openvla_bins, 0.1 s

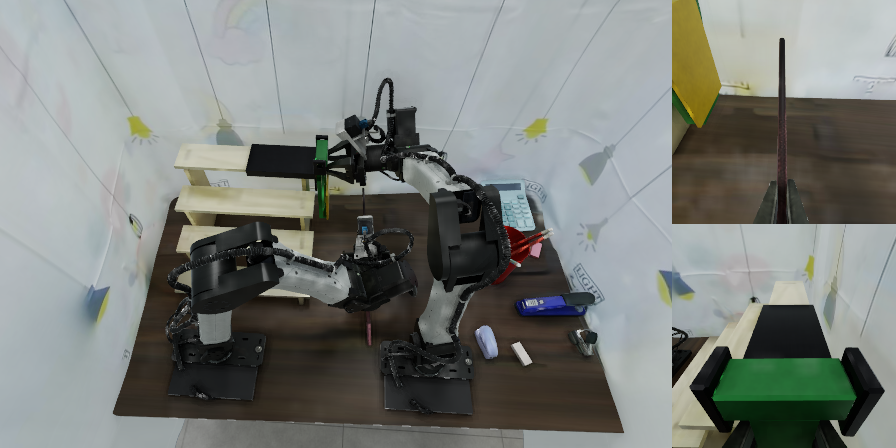R -24 -136 805, -99 6 14, 3 -85 52, 34. L 70 37 862, 4 -60 80, 100 -3 -8, 6. Camera 855, 0 -51 -86

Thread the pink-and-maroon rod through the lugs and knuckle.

128 128 128 128 128 128 0 129 128 128 128 128 128 0
